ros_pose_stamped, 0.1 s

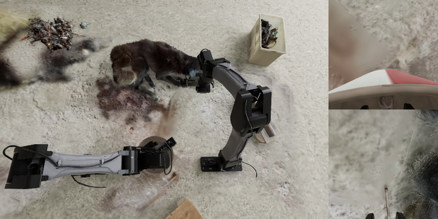R 390 -228 57, 10 0 -99, 99 -2 10, 23. L 60 -16 82, 28 -44 -85, -84 -54 0, 36. Camera -8 1 818, 34 -4 -94, -2 -100 4
right_pose: {position: {x: 0.3896, y: -0.2282, z: 0.0567}, orientation: {x: 0.713, y: 0.699, z: 0.038, w: 0.036}}
right_gripper: {position: 0.0230}
left_pose: {position: {x: 0.0602, y: -0.0164, z: 0.0821}, orientation: {x: 0.843, y: -0.464, z: 0.240, w: 0.129}}
left_gripper: {position: 0.0360}

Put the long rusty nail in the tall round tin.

right_pose: {position: {x: 0.3952, y: -0.2312, z: 0.0403}, orientation: {x: 0.726, y: 0.686, z: 0.037, w: 0.037}}
right_gripper: {position: 0.0217}
left_pose: {position: {x: 0.0602, y: -0.0164, z: 0.0821}, orientation: {x: 0.844, y: -0.463, z: 0.240, w: 0.128}}
left_gripper: {position: 0.0372}
